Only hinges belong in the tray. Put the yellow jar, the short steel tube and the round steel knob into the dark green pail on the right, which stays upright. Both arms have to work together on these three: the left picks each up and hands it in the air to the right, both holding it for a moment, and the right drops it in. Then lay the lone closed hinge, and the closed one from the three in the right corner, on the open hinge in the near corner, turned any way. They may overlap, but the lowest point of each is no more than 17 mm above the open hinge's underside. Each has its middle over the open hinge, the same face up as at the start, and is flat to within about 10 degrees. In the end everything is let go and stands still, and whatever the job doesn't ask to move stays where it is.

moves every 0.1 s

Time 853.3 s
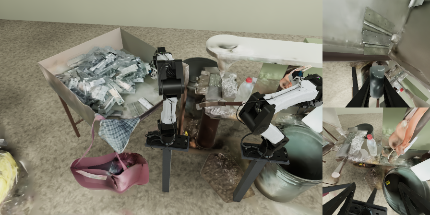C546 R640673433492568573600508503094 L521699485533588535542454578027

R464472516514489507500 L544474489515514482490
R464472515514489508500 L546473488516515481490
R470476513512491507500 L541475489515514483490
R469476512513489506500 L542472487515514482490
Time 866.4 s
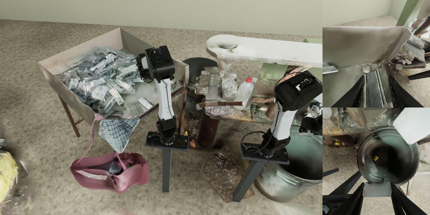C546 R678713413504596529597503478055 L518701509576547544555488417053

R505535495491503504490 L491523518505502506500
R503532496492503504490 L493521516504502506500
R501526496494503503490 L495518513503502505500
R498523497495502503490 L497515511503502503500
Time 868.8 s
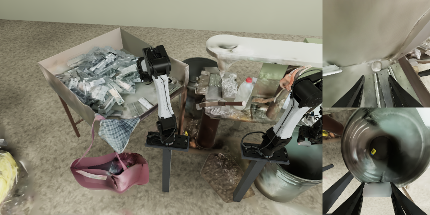C546 R682730411502599514597502475055 L515712516574551545553497415053

hold
hold
R502499500
R502499500
R502499500
R502499500
R502499500
R502499500
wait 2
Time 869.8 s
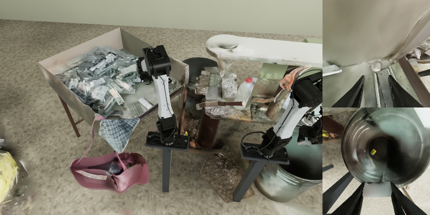C546 R682730411502599514597502475055 L515713516574551545553497415053

hold
hold
R500500499499500499540 L506504504
R500500499500500499540 L512509508
R500500499500500499534 L516512511
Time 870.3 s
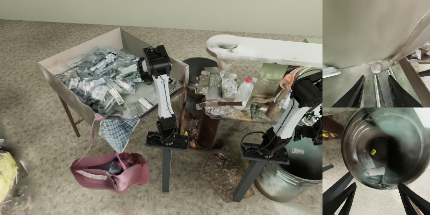C546 R682730411502599514597502475093 L518714517575550544552497415053

L516514511
L512513510
L508512508500497501500
L506511506499497501500
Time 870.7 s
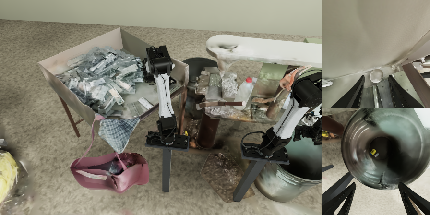C546 R682730411502599514597502475094 L522717520575549543551497414053

L504509504499497501500
L503509504
L504509504
L505511503
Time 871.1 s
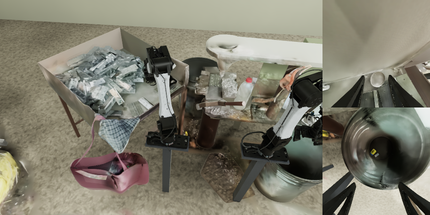C546 R682730411502599514597502475094 L524718521575549544552497414053

L505511503
L503509502
L500506501
L501505500
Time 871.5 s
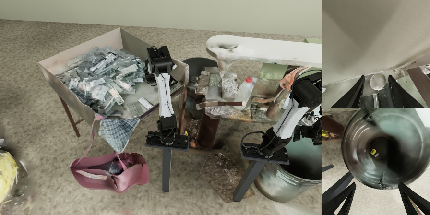C546 R682730411502599514597502475094 L525719522575550544552497415053

L501504500
L501504500
L501504500
L501504500
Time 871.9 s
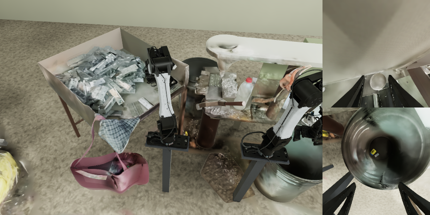C546 R682730411502599514597502475094 L525720522574550544553497415053

L501502500
hold
hold
hold
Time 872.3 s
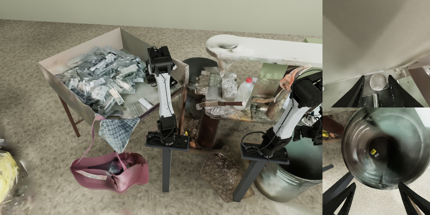C546 R682730411502599514597502475094 L525720522574551545553497416053

L500500500500500500460
L500500500500500500460
L500500499500500500467
L500500499500500500467
